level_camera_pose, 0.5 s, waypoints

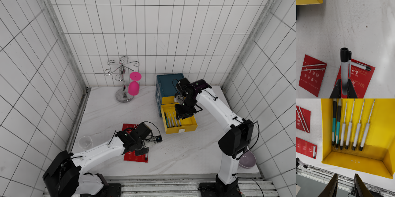R 183 699 450, -17 99 -1, 96 17 25, 29. L -11 798 332, 31 90 31, 22 24 -94, 9. Camera 906, 0 77 64, 100 -1 0
R546675362483599499596517525029 L497699333531590531522524406009

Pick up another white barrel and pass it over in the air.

R527677350449579467564561547030 L506684345550571550466569436000
